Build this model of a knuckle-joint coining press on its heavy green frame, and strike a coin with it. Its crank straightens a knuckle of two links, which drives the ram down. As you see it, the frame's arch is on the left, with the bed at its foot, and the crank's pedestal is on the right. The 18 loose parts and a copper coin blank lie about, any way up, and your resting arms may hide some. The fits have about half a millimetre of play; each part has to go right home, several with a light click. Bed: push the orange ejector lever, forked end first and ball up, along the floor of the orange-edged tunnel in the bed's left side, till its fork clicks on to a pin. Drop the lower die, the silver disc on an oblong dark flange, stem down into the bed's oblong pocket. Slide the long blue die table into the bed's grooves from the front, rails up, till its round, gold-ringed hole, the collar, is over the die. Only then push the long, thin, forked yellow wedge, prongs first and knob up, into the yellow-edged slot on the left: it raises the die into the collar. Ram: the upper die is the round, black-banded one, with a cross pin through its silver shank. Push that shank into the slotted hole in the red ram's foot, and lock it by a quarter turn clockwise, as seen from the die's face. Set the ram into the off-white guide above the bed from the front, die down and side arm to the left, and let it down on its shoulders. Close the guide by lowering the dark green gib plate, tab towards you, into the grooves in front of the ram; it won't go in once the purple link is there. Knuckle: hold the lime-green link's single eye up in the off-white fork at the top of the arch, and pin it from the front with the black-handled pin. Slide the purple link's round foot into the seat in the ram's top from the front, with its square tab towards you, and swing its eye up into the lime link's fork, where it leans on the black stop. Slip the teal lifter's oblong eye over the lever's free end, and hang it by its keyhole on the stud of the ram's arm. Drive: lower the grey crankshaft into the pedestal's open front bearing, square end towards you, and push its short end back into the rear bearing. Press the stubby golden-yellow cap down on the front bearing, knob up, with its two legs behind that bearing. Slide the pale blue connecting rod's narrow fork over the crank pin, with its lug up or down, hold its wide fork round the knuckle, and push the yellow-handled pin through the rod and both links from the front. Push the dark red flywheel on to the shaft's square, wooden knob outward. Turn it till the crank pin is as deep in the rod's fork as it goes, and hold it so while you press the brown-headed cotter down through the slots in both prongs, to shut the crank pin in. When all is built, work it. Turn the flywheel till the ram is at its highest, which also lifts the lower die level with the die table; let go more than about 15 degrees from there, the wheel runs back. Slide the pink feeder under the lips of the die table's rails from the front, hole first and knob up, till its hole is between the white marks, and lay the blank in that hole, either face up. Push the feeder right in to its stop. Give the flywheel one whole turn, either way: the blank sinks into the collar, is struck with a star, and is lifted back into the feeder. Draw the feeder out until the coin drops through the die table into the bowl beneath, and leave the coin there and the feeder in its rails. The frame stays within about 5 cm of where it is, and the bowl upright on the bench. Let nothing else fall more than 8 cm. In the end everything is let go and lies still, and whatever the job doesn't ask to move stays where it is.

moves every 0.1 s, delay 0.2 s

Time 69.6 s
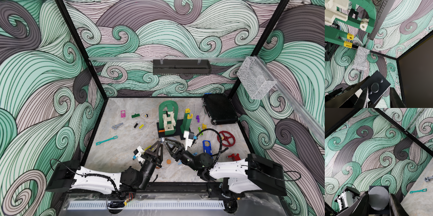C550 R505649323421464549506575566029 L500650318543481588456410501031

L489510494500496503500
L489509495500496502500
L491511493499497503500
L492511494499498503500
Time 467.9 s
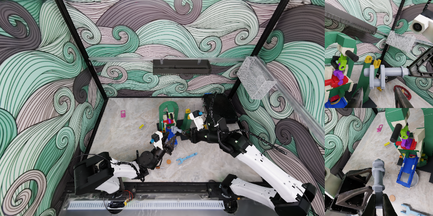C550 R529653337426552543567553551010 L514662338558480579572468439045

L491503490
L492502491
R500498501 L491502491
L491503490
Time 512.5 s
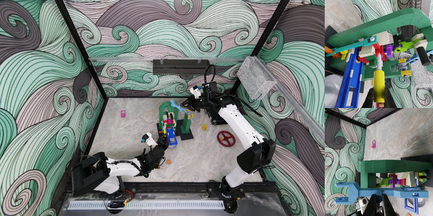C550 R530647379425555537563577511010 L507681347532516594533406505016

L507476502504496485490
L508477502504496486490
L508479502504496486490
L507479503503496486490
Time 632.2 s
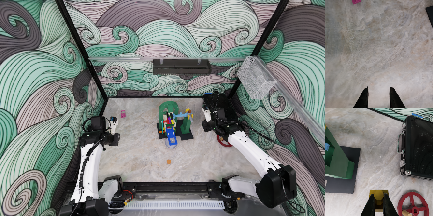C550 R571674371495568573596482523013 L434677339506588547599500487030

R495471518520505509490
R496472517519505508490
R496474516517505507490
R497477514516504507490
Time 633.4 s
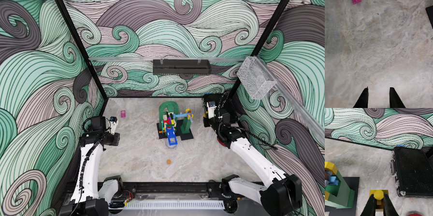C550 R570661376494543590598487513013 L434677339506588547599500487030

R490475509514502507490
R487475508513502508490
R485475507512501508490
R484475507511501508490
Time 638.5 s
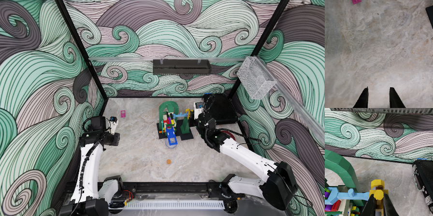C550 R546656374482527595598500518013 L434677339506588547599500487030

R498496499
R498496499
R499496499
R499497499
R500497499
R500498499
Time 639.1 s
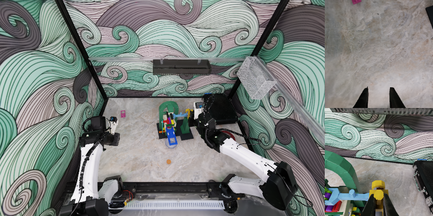C550 R546656374482527595598501519013 L434677339506588547599500487030

R500498499
R500498499
R500498499
hold
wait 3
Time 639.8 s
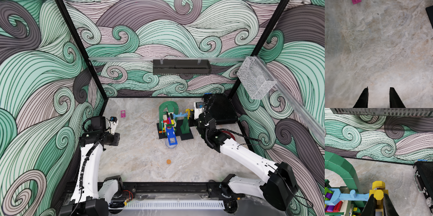C550 R546655374481526595598501519013 L434677339506588547599500487030

R500502500
R500503500
R500504500
R500504500
R500504500
R500504500
R500505500
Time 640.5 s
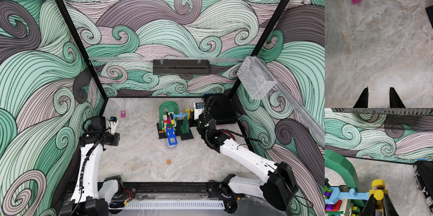C550 R546656374481526595598501519013 L434677339506588547599500487030

R500505500
R500504500
R500503500
R500502500
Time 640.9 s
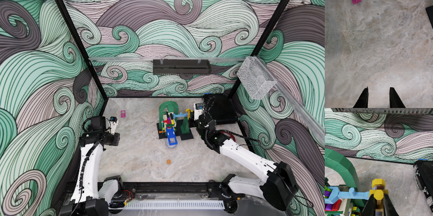C550 R546657374481526595598501519013 L434677339506588547599500487030

R499502500
R500502500
R499502500
R500502500
R500502500
R500502500
R500502500
R500502500
R500502500
hold
R500503500500500499507
R500505500
R501507501
R502507502
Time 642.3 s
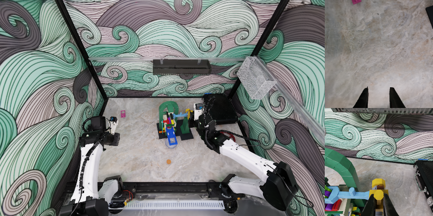C550 R546657374481525595598501519013 L434677339506588547599500487030

R502508502
R502509502
R502510502
R502511502
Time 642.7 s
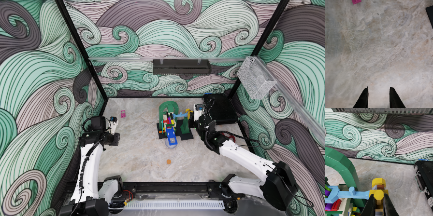C550 R546658374481524595598501520013 L434677339506588547599500487030

R502511502
R502510502497501499500
R502510502497501498500
R502511501496501498500
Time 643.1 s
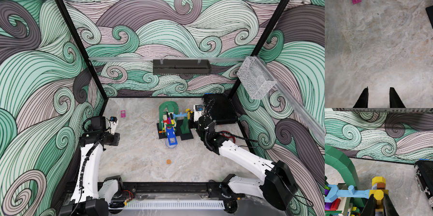C550 R546659374481524595598501520013 L434677339506588547599500487030

R502510501496501498500
R502511501496501498500
R502511501496501498500
R502510501497501498500
R502510501497501498500
R502510501497501498500
R502510501497501498500
R502509501497501498500
R502509501497501498500
R502508501497501498500
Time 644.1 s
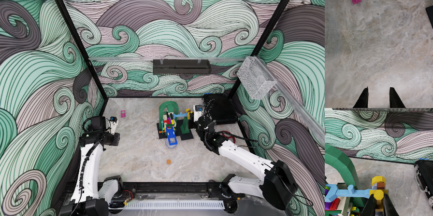C550 R546660374481524595598501519013 L434677339506588547599500487030

R502508501497501498500
R502508501497500498500
R502504500
R501504500
R500504499
R500504499
R500503499
R500503499
R500503499
R500503499
R500503499
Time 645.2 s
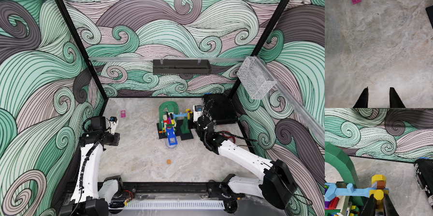C550 R546661374481526595598500519013 L434677339506588547599500487030

R500503499
R500502500
R500502500
R500502500
R500502499
R500502500
R500502500
R500502500
R500502500
R500502500
hold
R500502499500500500521
R500502500500500500521
R499502499500500500513
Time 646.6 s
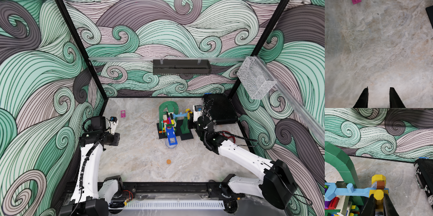C550 R546661374482526595598500519020 L434677339506588547599500487030

R498501499
R497501499
R498501499
R498501499
R498501499
R499502499
R499502499
R499502499
R499502499
R499502499
R499502499
R499502499
R499502499
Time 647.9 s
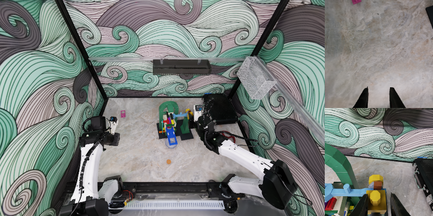C550 R547661375483526595598500518032 L434677339506588547599500487030

hold
hold
R498500497
R498500495
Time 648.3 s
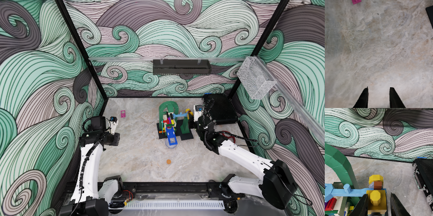C550 R547661374483526595598500518032 L434677339506588547599500487030

R499499492
R501498489
R504479491505501504500
R503458494511502509500
R505447493514503511500
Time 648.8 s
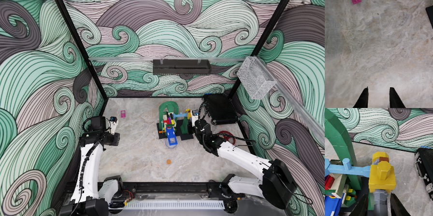C550 R546673369483540590597492522033 L434677339506588547599500487030

R506443492515504512500
R512446484515505510523
R518451476514507508523
R519454480514508508512
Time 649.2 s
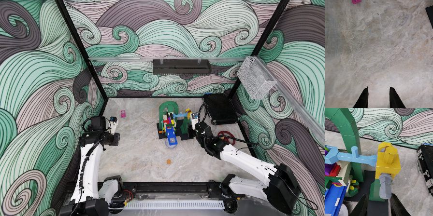C550 R546671363480541589596492525043 L434677339506588547599500487030

R526464486512511505500
R533475492510513502500
R539484490508515499500
R530476496510512502500
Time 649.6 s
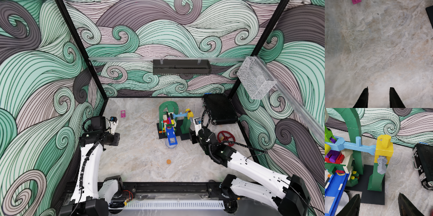C550 R551672354484542589596486524055 L434677339506588547599500487030

R529477504507513504500
R530482511504514505500
R533488513502516506500
R533494514499516507500
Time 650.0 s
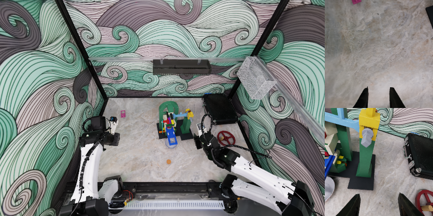C550 R560679350494549587596478519055 L434677339506588547599500487030

R528500514496515509500
R520495514499512510500
R517495514497512511500
R515495516496512512500
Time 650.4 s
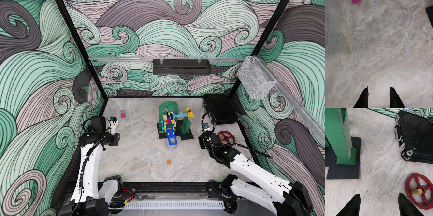C550 R571689350508563577596476510055 L434677339506588547599500487030

R519494518494514512500
R518489521494515513500
R517480526495516513500
R518478528495516512500
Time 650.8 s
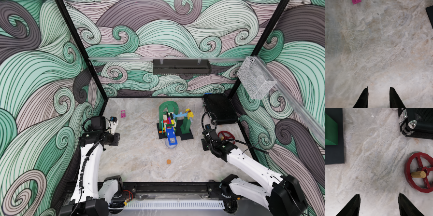C550 R578700348516579559598478504055 L434677339506588547599500487030

R522475530495517511500
R525475530495517511500
R530473532496517510500
R533472533496517510500
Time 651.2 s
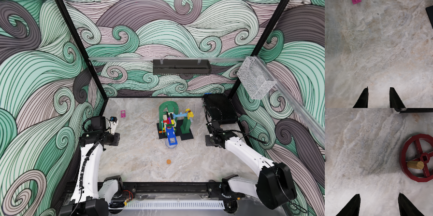C550 R586702350518591536598484491055 L434677339506588547599500487030

R537472532496517510500
R540472531495516510500
R543475528496516510500
R542478526497514509500
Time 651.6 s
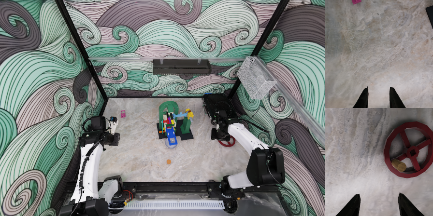C550 R597700354514598514596490474055 L434677339506588547599500487030

R533480522501510506500
R529482521503508505500
R527484521505507503500
R529485523507507502500
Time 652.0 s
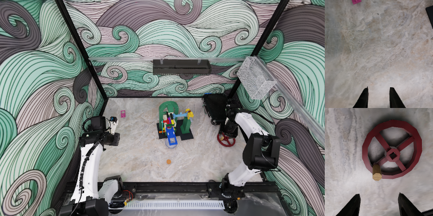C550 R607700355505600498592494462055 L434677339506588547599500487030

R528485523508506501500
R525487523510504499500
R522488525511503498500
R520489525512502497500
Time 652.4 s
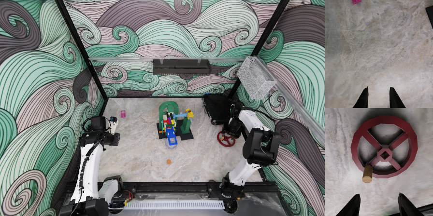C550 R611701355499600492590497456055 L434677339506588547599500487030

R521490525512503497500
R522490526512503496500
R523491526512503496500
R522490527513503496500
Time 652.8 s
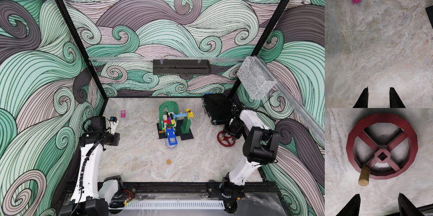C550 R612703355496599490589498455055 L434677339506588547599500487030

R521487528514502495500
R520485528515502495500
R519485529515501494500
R519485529514501494500
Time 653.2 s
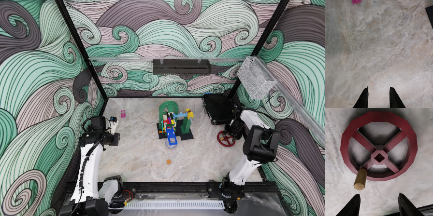C550 R612705354495599488589499454055 L434677339506588547599500487030

R519485529514501494500
R517486526513501494500
R512490519510501496500
R507494511506500497500
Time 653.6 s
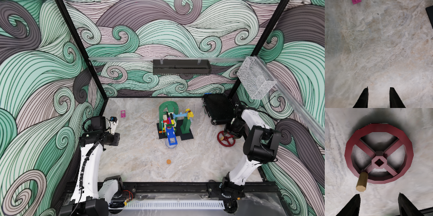C550 R615702359497600495588501453055 L434677339506588547599500487030

R505494506504500498500
R503495503503500498500
R502496501
R501496500
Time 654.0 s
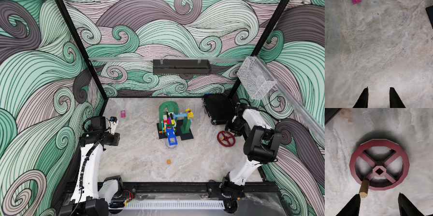C550 R616702361498600500588501453055 L434677339506588547599500487030

R500498499
hold
hold
hold
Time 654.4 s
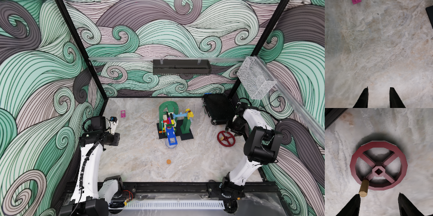C550 R617701361499600501588501453055 L434677339506588547599500487030

R499507500
R498513501
R498519501
R497524500499500500500
R498527499
R499529499
R499530499
